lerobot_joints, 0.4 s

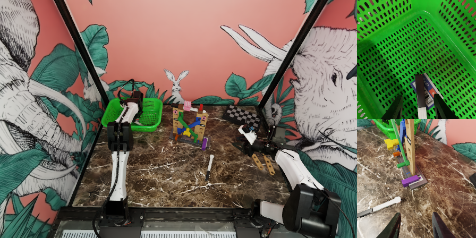R joints -13 71 46 -29 -51 -47, 314 -248 183, 54 66 -53, 77 -64 0, 42. L joints -1 148 133 -54 -26 -50, 579 367 55, 33 42 -85, 81 -59 2, 42. Camera -122 54 879, 64 0 -77, 1 -100 1
{"right_j1.pos": -13.3, "right_j2.pos": 71.4, "right_j3.pos": 46.0, "right_j4.pos": -29.1, "right_j5.pos": -50.7, "right_j6.pos": -47.1, "right_grip.pos": 45, "left_j1.pos": -0.7, "left_j2.pos": 147.9, "left_j3.pos": 133.1, "left_j4.pos": -53.9, "left_j5.pos": -25.9, "left_j6.pos": -50.3, "left_grip.pos": 45}

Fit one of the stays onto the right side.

{"right_j1.pos": -13.3, "right_j2.pos": 71.4, "right_j3.pos": 46.0, "right_j4.pos": -29.1, "right_j5.pos": -50.7, "right_j6.pos": -47.1, "right_grip.pos": 45, "left_j1.pos": -0.2, "left_j2.pos": 152.5, "left_j3.pos": 135.6, "left_j4.pos": -52.3, "left_j5.pos": -25.9, "left_j6.pos": -48.5, "left_grip.pos": 46}
